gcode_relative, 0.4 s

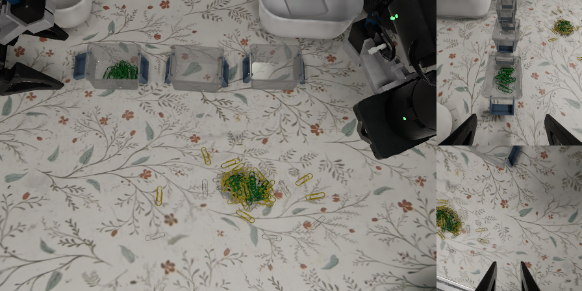R 246 -217 129, 22 10 -97, 42 -91 0, 25. L 371 192 67, 0 -81 -58, -100 -1 1, 75. Camera 3 3 704, 36 -5 -93, -1 -100 5

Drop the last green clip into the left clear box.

M2
